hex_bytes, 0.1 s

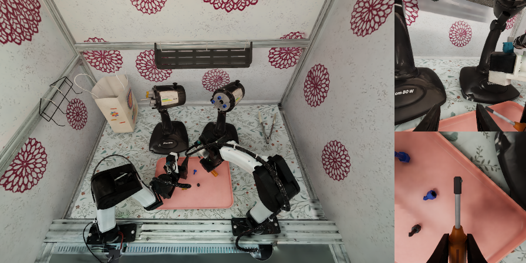R 31 823 422, -19 97 16, 76 5 64, 20. L -93 776 444, 34 1 94, 93 -12 -34, 43. Camera 894, -2 79 61, 100 3 0

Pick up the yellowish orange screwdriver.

8DC7BE7FD818843988FFF8067FE7FB8008008008C4
